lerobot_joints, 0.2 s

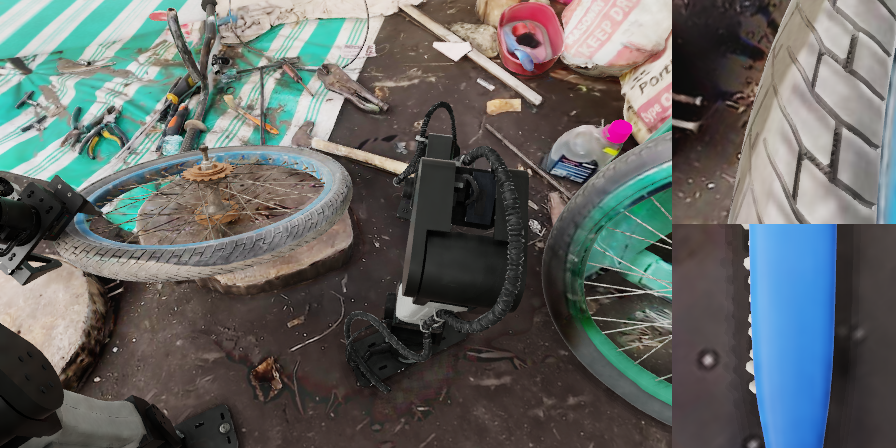R joints -34 76 25 -12 7 12, 210 -371 13, 31 -36 -88, -75 -66 1, 56. L joints 14 88 77 -66 19 -17, 317 219 174, 28 -27 -92, 41 -83 37, 94. Camera -135 -16 694, 50 -22 -84, -41 -91 -1
{"right_j1.pos": -34.5, "right_j2.pos": 76.1, "right_j3.pos": 25.5, "right_j4.pos": -11.6, "right_j5.pos": 6.9, "right_j6.pos": 12.0, "right_grip.pos": 59, "left_j1.pos": 13.6, "left_j2.pos": 87.7, "left_j3.pos": 76.9, "left_j4.pos": -66.4, "left_j5.pos": 19.4, "left_j6.pos": -16.7, "left_grip.pos": 100}

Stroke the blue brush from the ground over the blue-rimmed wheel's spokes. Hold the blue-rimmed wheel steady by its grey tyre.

{"right_j1.pos": -34.9, "right_j2.pos": 76.3, "right_j3.pos": 25.5, "right_j4.pos": -11.3, "right_j5.pos": 6.9, "right_j6.pos": 11.2, "right_grip.pos": 58, "left_j1.pos": 12.5, "left_j2.pos": 85.7, "left_j3.pos": 76.5, "left_j4.pos": -66.2, "left_j5.pos": 18.0, "left_j6.pos": -17.0, "left_grip.pos": 100}
